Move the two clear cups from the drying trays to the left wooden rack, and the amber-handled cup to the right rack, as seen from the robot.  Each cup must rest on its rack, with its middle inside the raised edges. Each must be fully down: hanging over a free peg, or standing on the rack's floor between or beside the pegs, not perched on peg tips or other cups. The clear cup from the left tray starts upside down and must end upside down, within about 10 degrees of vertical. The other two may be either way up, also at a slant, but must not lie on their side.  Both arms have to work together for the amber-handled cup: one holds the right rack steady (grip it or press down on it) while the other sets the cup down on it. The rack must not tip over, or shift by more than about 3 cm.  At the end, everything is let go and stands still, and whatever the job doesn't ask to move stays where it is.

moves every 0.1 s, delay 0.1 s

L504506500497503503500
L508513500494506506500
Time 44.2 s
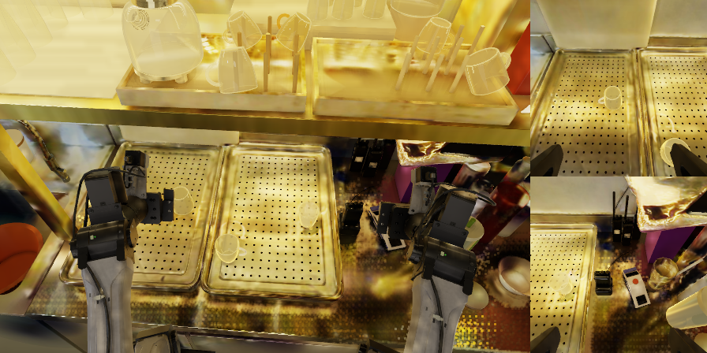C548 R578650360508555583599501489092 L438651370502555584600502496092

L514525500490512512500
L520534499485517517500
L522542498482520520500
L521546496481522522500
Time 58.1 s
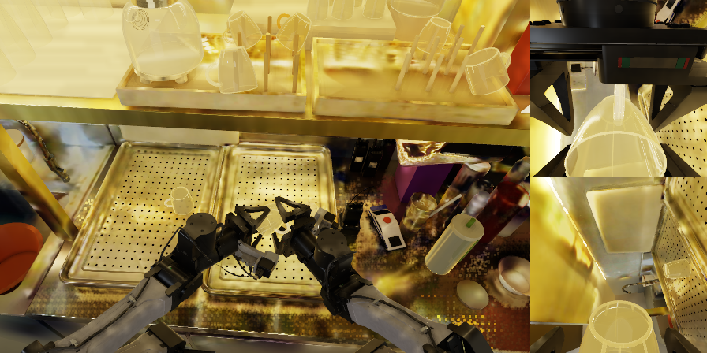C548 R509665369443502582486598488086 L503665363574519564485598488068

L500496500
L500498500
hold
hold
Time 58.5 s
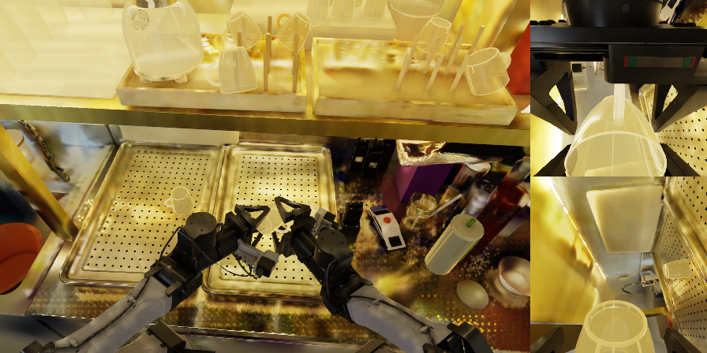C548 R509665369443502582486598488086 L503664363574519564486598488068

R500501500500500500494
R500501500500500500494
R500501500500500500487
R500501499500500500487
R501500499500500500487
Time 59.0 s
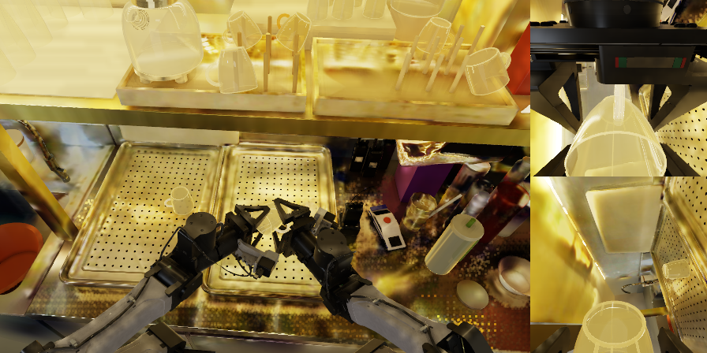C548 R509665369443502582486598488069 L503664363574519564486598488068

R501500499500500500487
R501500500500500500487
R501500500500500500487
R501500500500500500494
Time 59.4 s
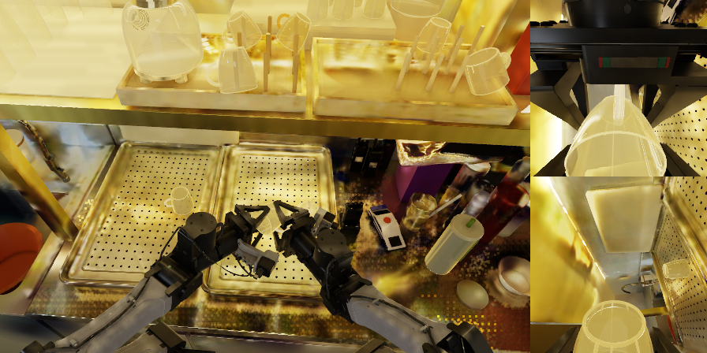C548 R509665369443502582486598488060 L503664363574519564486598488068

R501500500500500500494
R501500500500500500494 L500499500500500499521
R501500500500500500504 L500499500500500499521
L500500500500500499515
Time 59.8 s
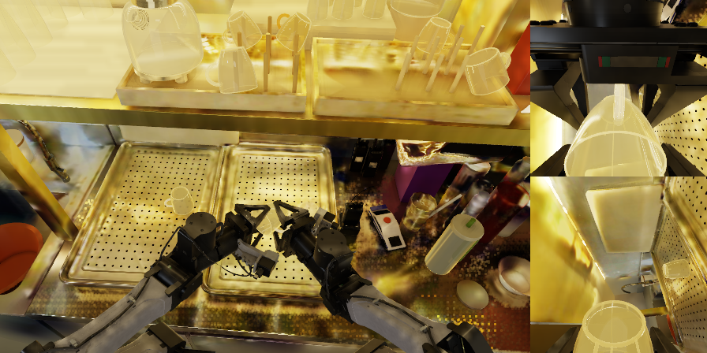C548 R509665369443502582486598488060 L503664363574519565486598488087

hold
hold
hold
L492499492
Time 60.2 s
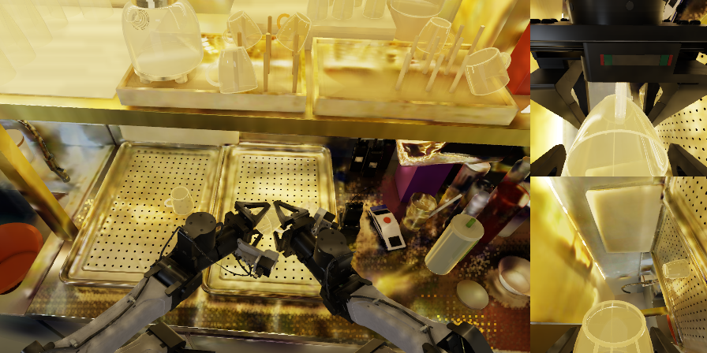C548 R509665369443502582486598488060 L503664363574518565486598489087

L484497485
L471500479496495498500
R500502500 L464510477490491496500
R506501498501501494500 L468520489484484492500
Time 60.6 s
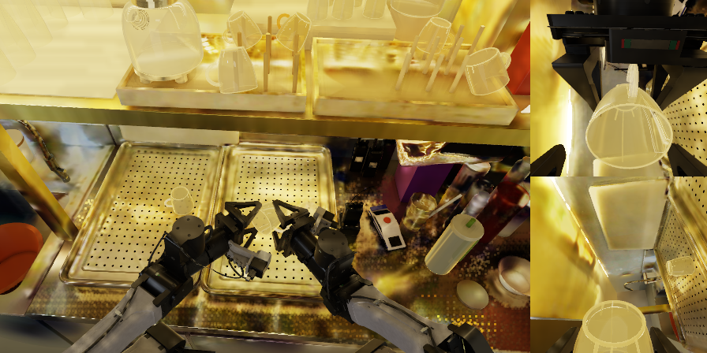C548 R508664368442500581485598489060 L496656359572510568492599493088

R511494496505500490500 L474536503477478489500
R519481491512499483500 L479551516472474487500
R525469488517498478500 L480554520472471486500
R524463486521495473500 L478546522475469483500
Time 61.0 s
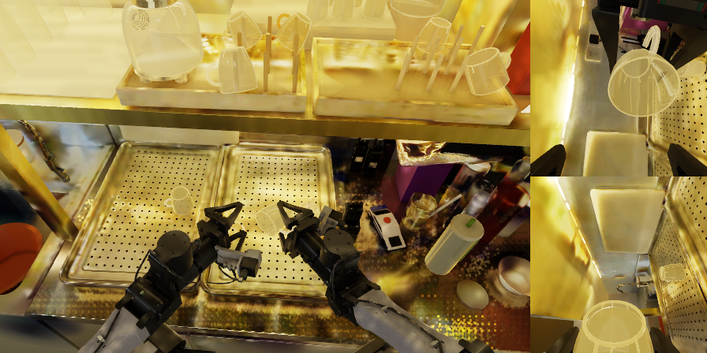C548 R514661366443502582499600496060 L489660359559511580510597479088

R521461485522493470500 L477539523479467481500
R518465485522493468500 L476535524482466479500
R515470484521492467500 L476530523486466477500
R513470484521492467500 L475525522490466476500
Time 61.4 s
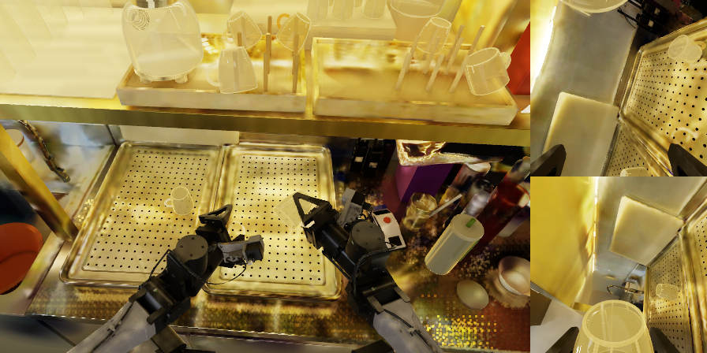C548 R523647363442499581526594520060 L484669366537519591534588468088

R512468484522492467500 L475523521493465475500
R511466484523491467500 L475522520495465474500
R511465483524491468500 L475522520497465474500
R512463483524491468500 L474522520499465474500
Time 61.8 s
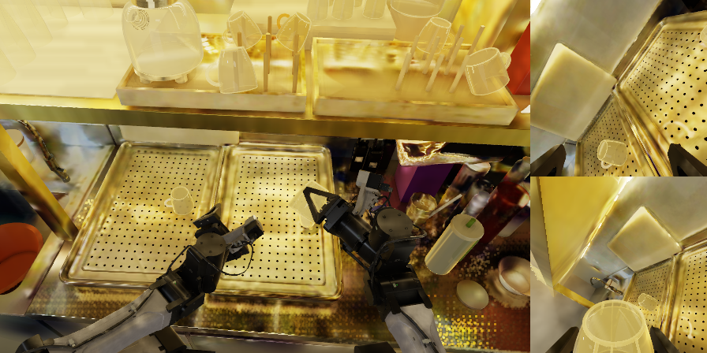C548 R529635361439500579553575541060 L479677373510522597560576476088

R511463483524491469500 L474521519501466474500
R511456484524491469500 L474519519504466474505
R511451485524491470500 L474516521507465474505
R510447490520491474500 L474513523509464474500
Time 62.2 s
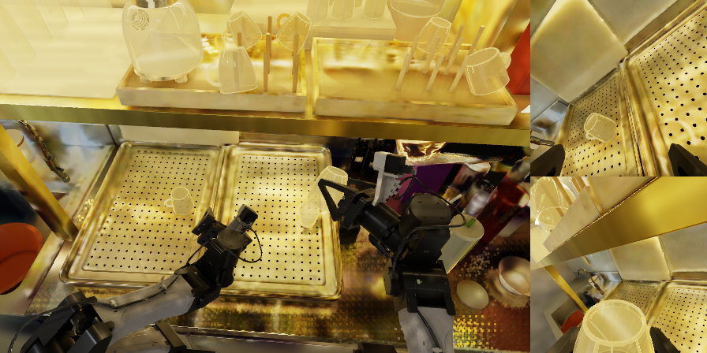C548 R536617356436497577570541559060 L473686379485525596578562496090

R509444492517492479500 L474510525512463475500
R507443494513492484500 L473511526513463476500
R507442496510493488500 L472515525514463478500
R507443501507493491500 L471519525514463481500
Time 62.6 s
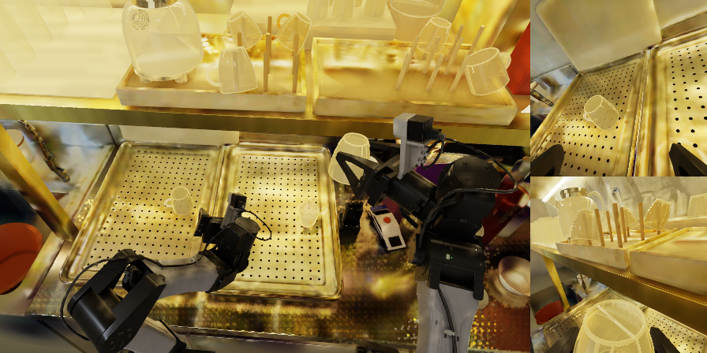C548 R540594354433495574573512567060 L467691388459524588586542529090

R508444505506494493500 L470522524514463483500
R509453523503494497500 L469527522512463487500
R510462539502494500500 L468531519511463489500
R509478555499494504500 L468533514509464493500
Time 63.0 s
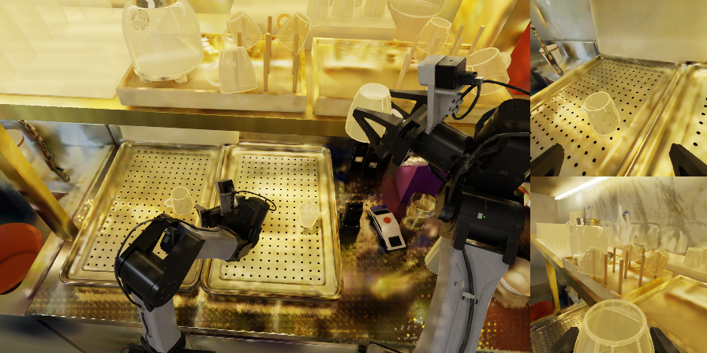C548 R542573358428491569570496572060 L462696401436523573577515563090

R509488564498494506500 L467534510507466495500
R506494558497494507500 L469530501504471500500
R503488542500496506500 L471525493501476503500
R500486519501498505500 L477518483496484507500
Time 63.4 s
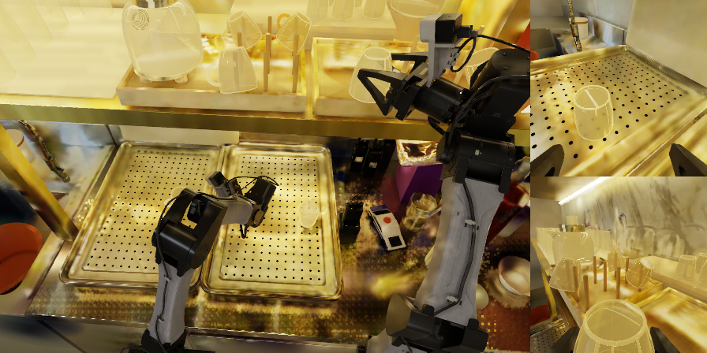C548 R547573380425490566566501575060 L457704411420526554555493583090

R497487505502499504500 L483511479493491510500
R498492501500499503500 L486506478491495512500
R498495502499500503500 L489504482491497512500
R499497502498500503500 L490503485490498512500
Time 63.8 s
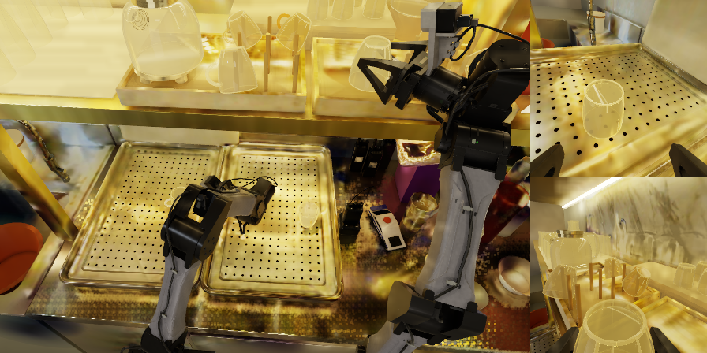C548 R546570380424488564565499576060 L455706409417527549548490587090

R499499503498500503500 L492503487490499512500
R500499504498500503500 L493503489490500512500
R501500504 L494502491491500509500
R502501504 L496501492492500507500
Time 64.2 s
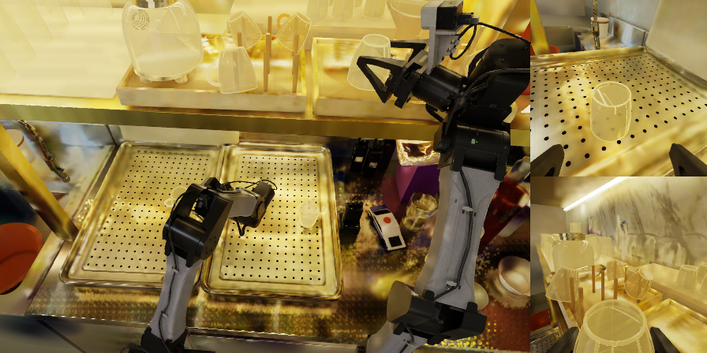C548 R545569380424487563564501577060 L453706408415523547548495588090

R502502505 L497501493493500505500
R502503505 L498502495495500503500
R502503505 L499501497
R502503504
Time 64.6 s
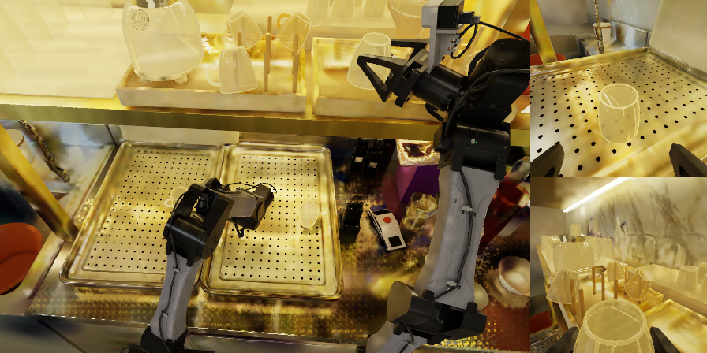C548 R545569380424486564564501577060 L452706406414521546547503588090

R502503504
R501503503
R501503502
R501502501
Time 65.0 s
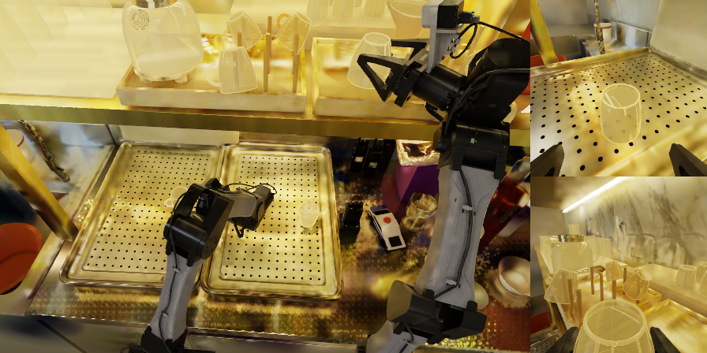C548 R546569381424487564565502576060 L452706406414521546547503588090

hold
hold
hold
R491494506502499501500 L498502502
R482489512504499503500 L496503504
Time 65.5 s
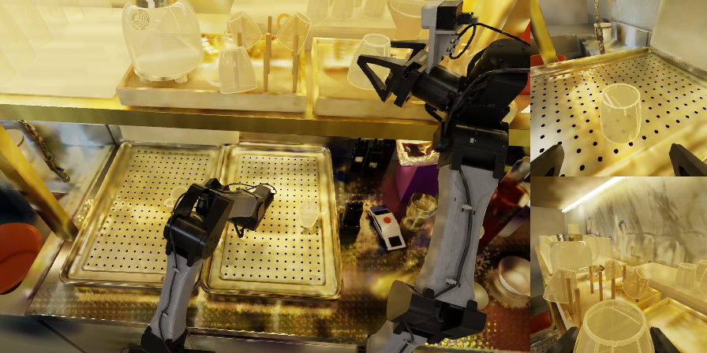C548 R546570381424487564564503576060 L452706406414521546547503588090

R473483519506498506500 L494505506500501500500
R471477522507499508500 L491507507501501501500
R480476514507500507500 L491506505
R481473513508501507500 L491503507
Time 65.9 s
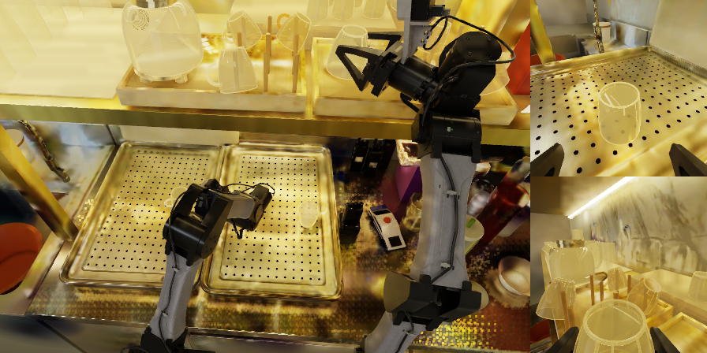C548 R535568390422481560560504580060 L450709407414521546548504588090

R479471513509501508500 L491502509
R481474509509501506500 L492501507
R479479513508501508500 L490501508502500501500
R480482516507502509500 L490500510503500501500
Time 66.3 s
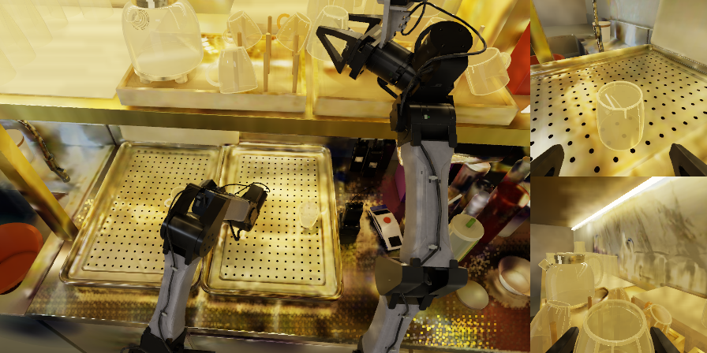C548 R528563395423473558559503580060 L448710408414521546548505588090

R476483518508502510500 L489502510503500501500
R473486518509501509500 L487503509503500501500
R480496515505502505500 L488503509503501501500
R487502511502503501500 L488504509502501502500
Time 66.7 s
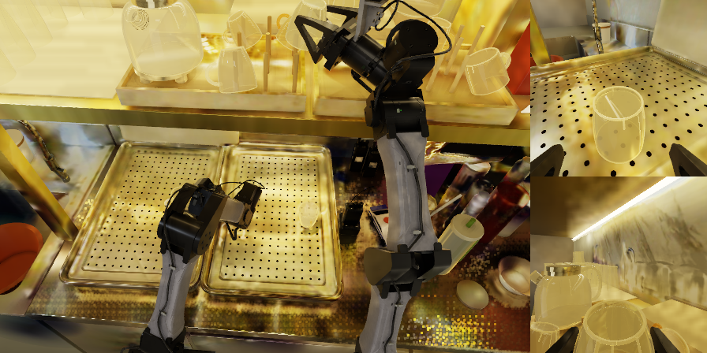C548 R518563402425465556558504581060 L444712411413519546547504588090

R496504503501503497500 L489503510503501501500
R498506498500502495500 L489503511503501501500
R498511499498502493500 L489504510
R497515499496501491500 L489505508
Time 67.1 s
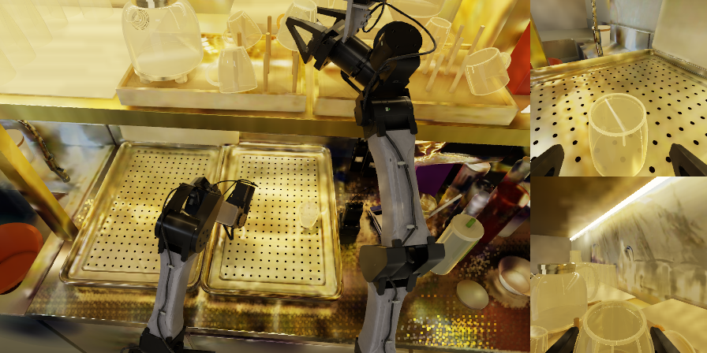C548 R517565404425467558560504580060 L441712413413517546547504588090

R497517497495501491500 L490504508
R497515495496500490500 L491504508
R497514493497499490500 L491505508502502500500
R497512490497498491500 L491506508
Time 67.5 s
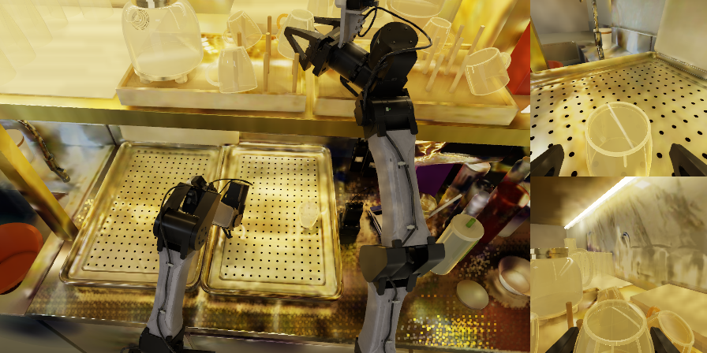C548 R517570406425476561562505578060 L438712415412515545546504589090

R497508491499498493500 L494506507501503499500
R496509491498497493500 L495505507501503499500
R497507490499497493500 L495504507502503498500
R497505489500497493500 L495505507502503498500
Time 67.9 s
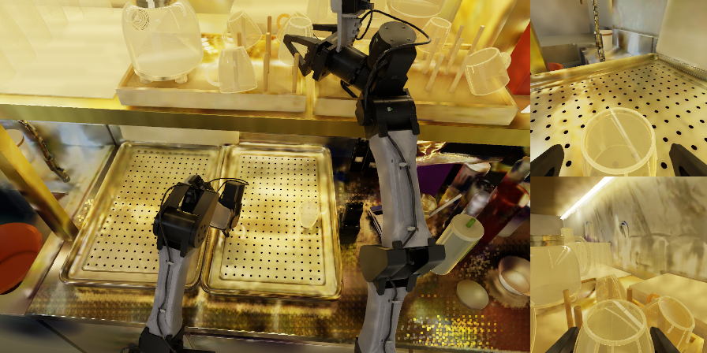C548 R517574406424482563563506577060 L436713416412514545546505589090

R497507491500497493500 L494506506501503498500
R497510493499497493500 L495505506501504498500
R497510494499496494500 L496505506501504498500
R497506494500496495500 L498505505501504498500
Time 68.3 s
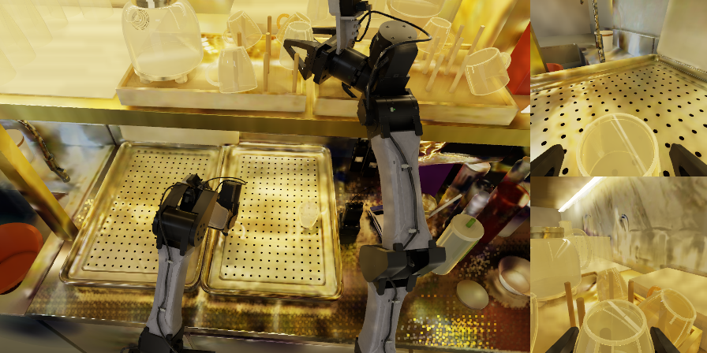C548 R517576405424487564564505577060 L434713417411514544545505589090

R497503493501496496500 L499505504501504498500
R496500493501496497500 L500505504501504498500
R497499492502496497500 L500505503501504498500
R497499492502496498500 L500503503502503498500
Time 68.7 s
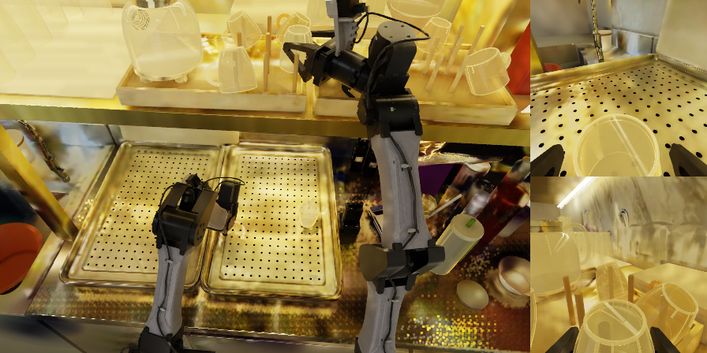C548 R517577406424488564564505577060 L433714417412514546547505588090

R497500493502496498500 L500501503502502498500
R497500494501497498500 L501499503
R498499494501498498500
R499498495
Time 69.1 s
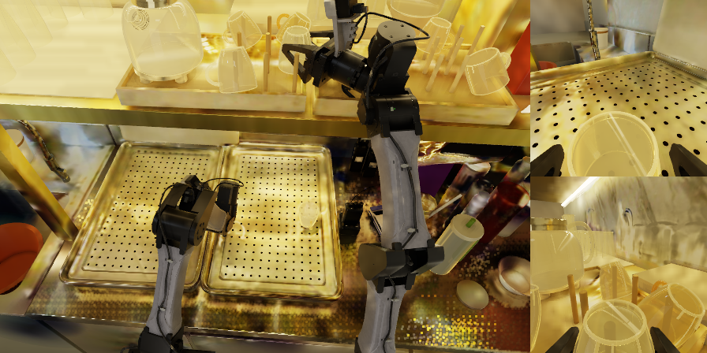C548 R516577404422489561561503579060 L433715418413515548549503587091

R500499498
hold
R500502503
R500502503
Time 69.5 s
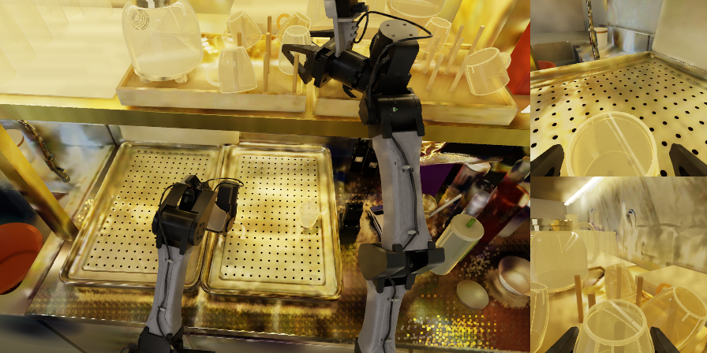C548 R516576403421489561561502579060 L434715418413515548549503587091

R500502503
hold
R501498500
R501498500
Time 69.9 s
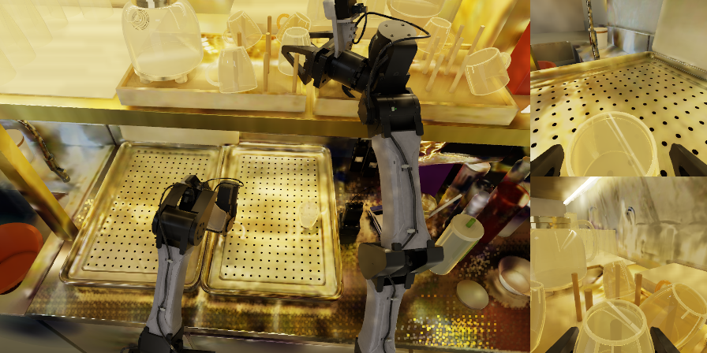C548 R516577404421490561561503579060 L434715418413515548549503587091

R501498499
hold
hold
R500499499500500501518 L500499500500499500494
